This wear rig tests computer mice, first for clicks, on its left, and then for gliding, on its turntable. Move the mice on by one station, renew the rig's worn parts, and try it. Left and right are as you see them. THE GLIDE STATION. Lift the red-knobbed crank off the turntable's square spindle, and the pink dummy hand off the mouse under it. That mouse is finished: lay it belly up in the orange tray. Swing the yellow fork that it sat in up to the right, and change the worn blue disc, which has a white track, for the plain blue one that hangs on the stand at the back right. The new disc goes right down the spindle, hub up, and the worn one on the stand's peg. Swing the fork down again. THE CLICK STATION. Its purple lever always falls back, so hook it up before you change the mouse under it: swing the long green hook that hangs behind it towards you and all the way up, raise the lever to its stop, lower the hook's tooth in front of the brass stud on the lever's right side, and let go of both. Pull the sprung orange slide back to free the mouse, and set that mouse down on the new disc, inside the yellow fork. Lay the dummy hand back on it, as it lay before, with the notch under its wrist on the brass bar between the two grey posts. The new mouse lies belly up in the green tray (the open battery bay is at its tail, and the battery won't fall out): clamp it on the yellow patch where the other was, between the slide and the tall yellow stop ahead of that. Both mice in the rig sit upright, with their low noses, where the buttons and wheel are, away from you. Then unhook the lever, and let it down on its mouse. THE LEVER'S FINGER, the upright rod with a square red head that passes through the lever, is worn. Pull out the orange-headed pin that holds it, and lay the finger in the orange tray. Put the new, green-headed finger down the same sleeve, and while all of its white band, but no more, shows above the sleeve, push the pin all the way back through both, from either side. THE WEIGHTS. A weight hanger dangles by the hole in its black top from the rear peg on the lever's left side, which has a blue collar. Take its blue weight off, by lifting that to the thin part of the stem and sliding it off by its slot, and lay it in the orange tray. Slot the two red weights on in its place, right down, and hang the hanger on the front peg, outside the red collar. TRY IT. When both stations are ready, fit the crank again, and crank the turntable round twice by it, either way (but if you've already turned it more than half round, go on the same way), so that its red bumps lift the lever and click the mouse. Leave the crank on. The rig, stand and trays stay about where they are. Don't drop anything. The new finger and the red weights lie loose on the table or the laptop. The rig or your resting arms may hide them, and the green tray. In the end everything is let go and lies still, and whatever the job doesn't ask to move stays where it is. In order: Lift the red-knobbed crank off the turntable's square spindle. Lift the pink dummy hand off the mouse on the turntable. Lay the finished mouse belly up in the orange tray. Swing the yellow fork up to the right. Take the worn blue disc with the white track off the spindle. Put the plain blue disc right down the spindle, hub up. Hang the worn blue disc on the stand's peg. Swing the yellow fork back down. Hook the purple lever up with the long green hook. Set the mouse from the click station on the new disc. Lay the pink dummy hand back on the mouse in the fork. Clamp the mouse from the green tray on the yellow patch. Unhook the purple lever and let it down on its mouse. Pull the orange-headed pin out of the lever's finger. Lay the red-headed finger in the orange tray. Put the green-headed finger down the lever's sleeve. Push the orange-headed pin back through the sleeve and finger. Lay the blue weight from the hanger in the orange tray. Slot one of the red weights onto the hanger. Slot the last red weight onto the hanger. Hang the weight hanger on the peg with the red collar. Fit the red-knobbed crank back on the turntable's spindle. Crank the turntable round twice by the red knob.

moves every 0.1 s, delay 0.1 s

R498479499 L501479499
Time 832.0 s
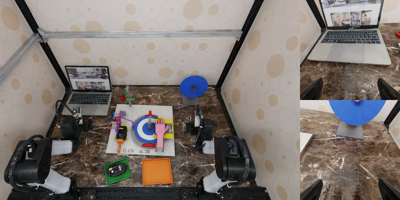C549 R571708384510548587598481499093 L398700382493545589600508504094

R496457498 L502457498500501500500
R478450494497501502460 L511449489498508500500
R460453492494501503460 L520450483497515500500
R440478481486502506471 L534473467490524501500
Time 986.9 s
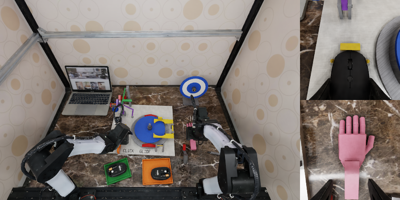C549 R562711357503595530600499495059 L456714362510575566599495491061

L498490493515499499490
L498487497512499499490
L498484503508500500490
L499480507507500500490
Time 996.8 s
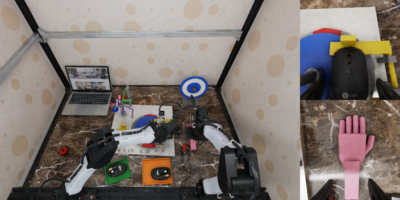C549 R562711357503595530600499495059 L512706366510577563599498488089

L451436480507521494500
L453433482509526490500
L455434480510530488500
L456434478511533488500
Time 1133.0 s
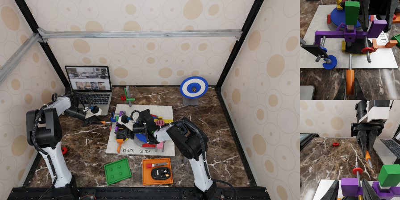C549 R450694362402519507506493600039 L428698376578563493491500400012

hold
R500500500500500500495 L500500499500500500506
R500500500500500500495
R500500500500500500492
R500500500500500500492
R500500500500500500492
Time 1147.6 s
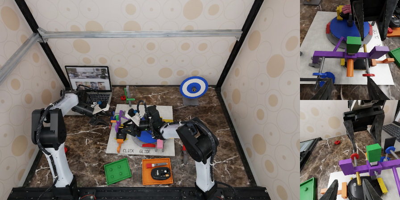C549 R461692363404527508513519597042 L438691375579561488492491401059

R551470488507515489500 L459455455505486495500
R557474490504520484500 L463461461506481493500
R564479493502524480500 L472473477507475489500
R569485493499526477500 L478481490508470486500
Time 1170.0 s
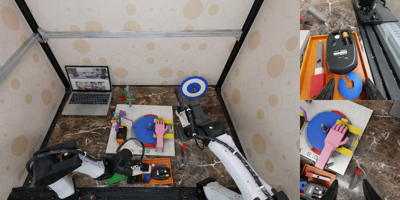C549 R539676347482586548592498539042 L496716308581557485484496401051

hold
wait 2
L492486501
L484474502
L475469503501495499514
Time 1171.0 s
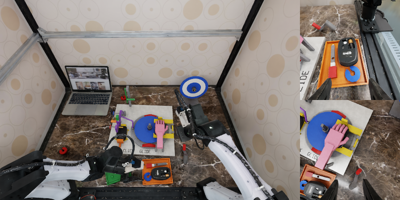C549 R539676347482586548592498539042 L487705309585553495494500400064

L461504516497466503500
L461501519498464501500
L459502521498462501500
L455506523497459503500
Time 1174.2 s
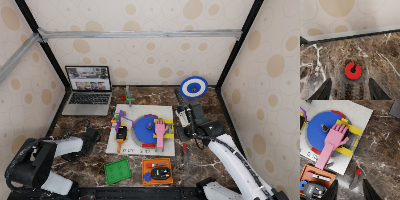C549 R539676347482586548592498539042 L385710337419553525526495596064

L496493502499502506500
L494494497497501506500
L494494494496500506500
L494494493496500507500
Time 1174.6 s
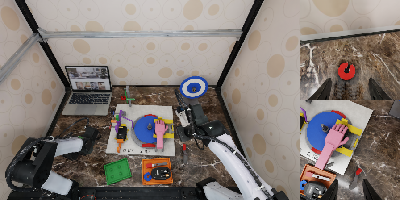C549 R539676347482586548592498539042 L385711340420553528528491596064

L493494493496500507500
L493494493496500507500
L493494493496500507500
L493494492495500507500
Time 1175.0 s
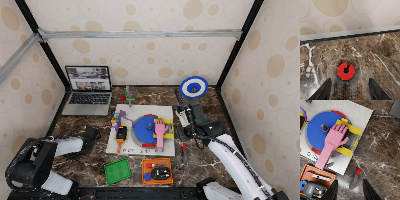C549 R539676347482586548592498539042 L385710340420553529528491595064

L493494492495500507500
L494495492495500506500
L495496492495500505500
L495496492495499504500
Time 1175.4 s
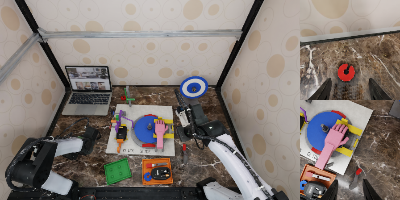C549 R539676347482586548592498539042 L385710340419552529529492595064

L495497492495499504500
L495497493496500504500
L495496494496500504500
L496497494496500504500
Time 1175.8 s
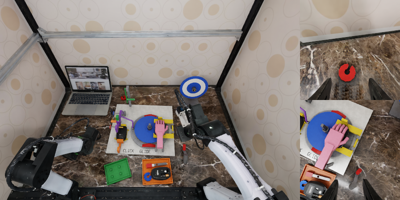C549 R539676347482586548592498539042 L385710340419552528529493596064

L496496494497499504500
L496496494497499504500
L496496494497499504500
L496496494497499504500
L496496494497499504500
L496497495498499503500
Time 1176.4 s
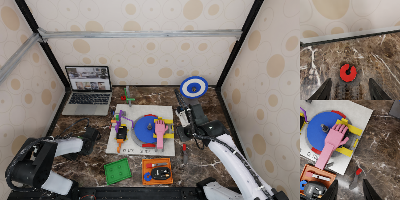C549 R539676347482586548592498539042 L384710339419551528529494596064

L497497496498499503500
L497497497499499503500
L493504498499497503500
L489511500499496502500
L490510500499496502500
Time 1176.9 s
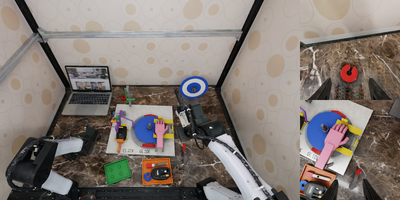C549 R539676347482586548592498539042 L384711339418551526528496596064

L490510501500496502500
L492509502500497502500
L491510501499496502500
L493506501499498502500
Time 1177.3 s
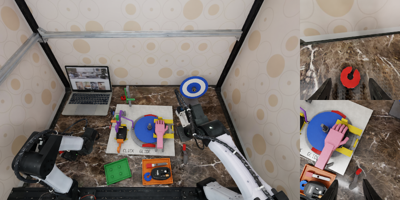C549 R539676347482586548592498539042 L381715339417551522523496597064

L494504502500498502500
L494504503
L493506501499498502500
L492506501499497502500
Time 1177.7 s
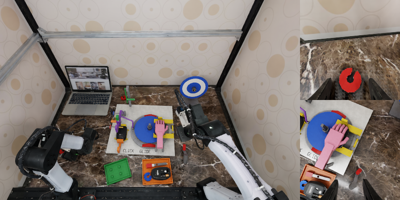C549 R539676347482586548592498539042 L380717340416551520521495598064

L493506501499497502500
L494503502
L496500503
L498500503
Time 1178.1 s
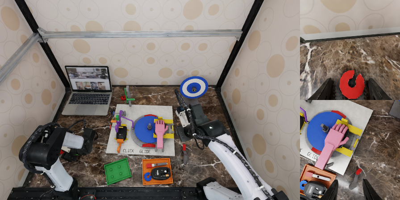C549 R539676347482586548592498539042 L378719339415550518518497598064

L499500502
L499500502
L499500502
L499500502
L499500502
L499500502
L499500502
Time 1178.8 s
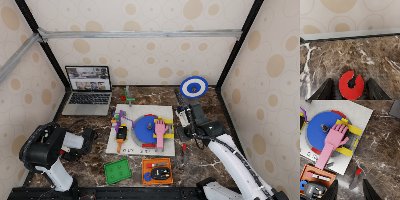C549 R539676347482586548592498539042 L378719339415549518518496598064

hold
hold
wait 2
L500500500500500500495
L500500500500500500495
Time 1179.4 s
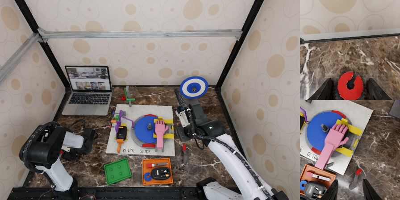C549 R539676347482586548592498539042 L378719340415549518518496598063

L500500500500500500490
L500500500499500500490
L500500500499500500490
L500500499499500500490
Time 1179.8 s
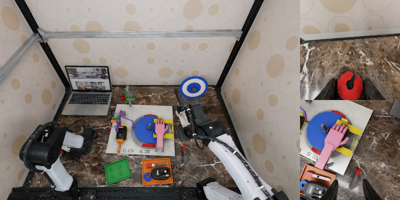C549 R539676347482586548592498539042 L378719340415549518518496598050

L500500498499500500490
L500500498499500500490
L500500498499500500490
L500500498499500500495
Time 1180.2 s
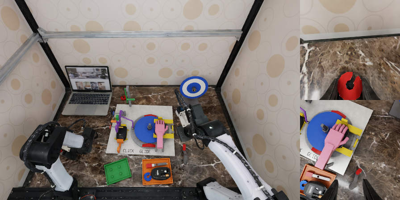C549 R539676347482586548592498539042 L378719340415549518518496598040

L500500498499500500495
L500485498499500500495
L500469498499501500505
L505465505500508500500
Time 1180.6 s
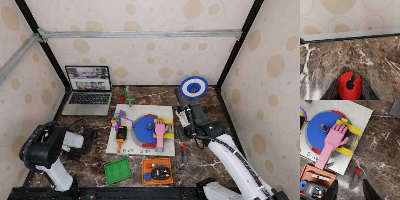C549 R539676347482586548592498539042 L378718340415549517518497598040

L509469511501514500500
L515483516498525500500
L520494520497532501500
L525496529498540500500
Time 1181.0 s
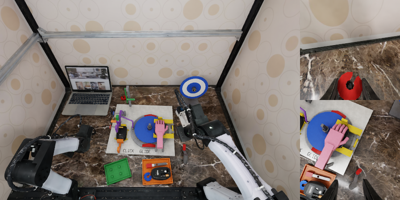C549 R539676347482586548592498539042 L379709342417549528531497595040

L529493541502544500500
L533489548504548499500
L536486551506550500500
L537483552507552500500
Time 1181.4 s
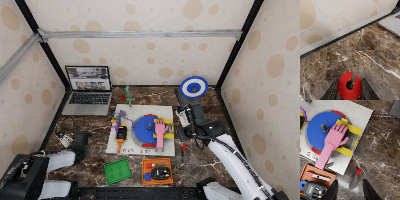C549 R539676347482586548592498539042 L385711347435553554565501576040

L539480551508553500500
L542478551509554500500
L545476549510556500500
L547477547510557500500
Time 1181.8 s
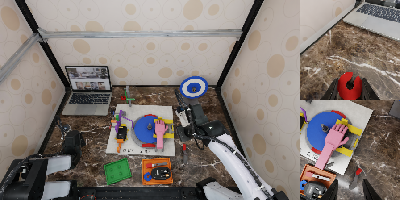C549 R539676347482586548592498539042 L390711357465556575591500542040

L549477545510558500500
L551472547512558499500
L551469545513558499500
L551471540513558499500
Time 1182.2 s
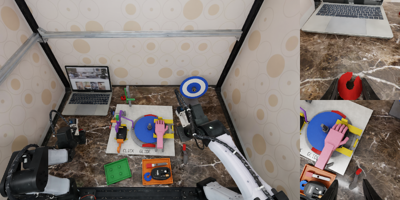C549 R539676347482586548592498539042 L398711368505558582600496497040

L550476534510558499500
L550480528508557499500
L549483523507557498500
L547485518506556497500
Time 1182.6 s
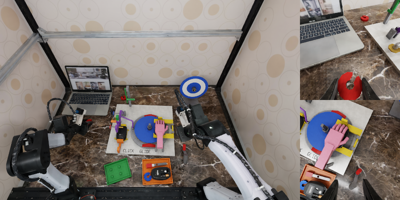C549 R539676347482586548592498539042 L406707383544554572587496450040

L545488514505555496500
L543490509503552495500
L543490505502550494500
L544491496501542493500
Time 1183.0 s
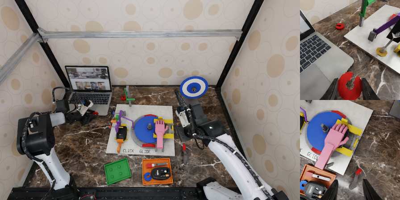C549 R539676347482586548592498539042 L413705395571555545554499416040

L544491488500536492500
L543491479499524491500
L541490479499516491500
L540490481500509491500
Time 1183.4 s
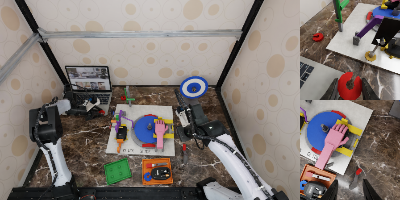C549 R539676347482586548592498539042 L423705397581556520525498403040

L539489484501505491500
L529485490503503491500
L519476499506501492500
L511472506507501492500
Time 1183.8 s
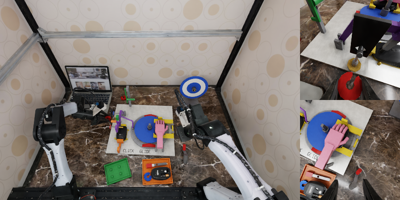C549 R539676347482586548592498539042 L432710390583555511519492402040

L508474504506501492500
L508476502505501492500
L508476502505501492500
L508476502505501492500
L508476502505501492500
L508476502505501492500
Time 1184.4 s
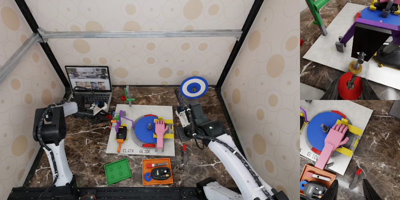C549 R539676347482586548592498539042 L433708391583555512519493402040

L507479501505501493500
L506485500503501494500
L505493499501501496500
L504498498500501497500
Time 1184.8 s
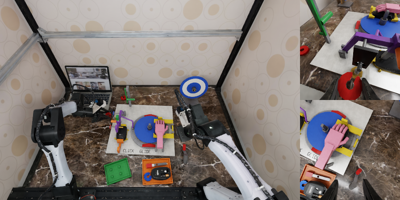C549 R539676347482586548592498539042 L434703392585551515519497402040

L503499498
L503500498
L503500498
L503500498
L503500498
L503500498
L503500498
L502500498
L502501498
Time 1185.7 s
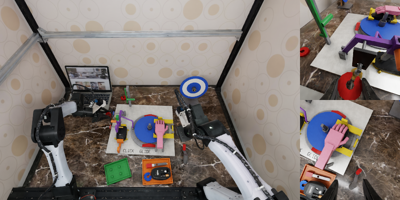C549 R539676347482586548592498539042 L434703392586549515518497402040

L501501499
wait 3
L502501499
L505501498
L506500498499501500500
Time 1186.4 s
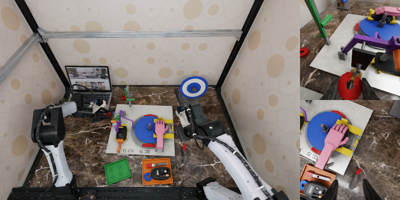C549 R539676347482586548592498539042 L434703392586549515518497402040

L508499498
L508497499
L508497500
L507496499500501501500
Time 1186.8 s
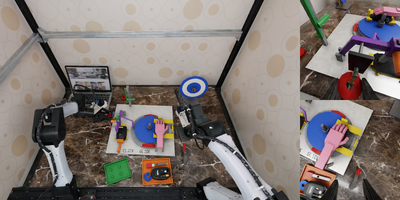C549 R539676347482586548592498539042 L436703391586549513517496402040

L507496499
L507496499
L507496499
L508497499
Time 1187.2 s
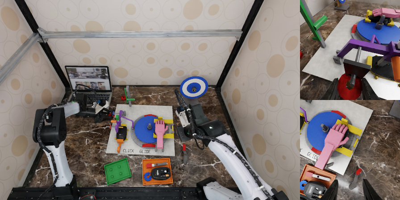C549 R539676347482586548592498539042 L439703391587548512516495401040

L508498499
L505499500
L502499501
L499499502
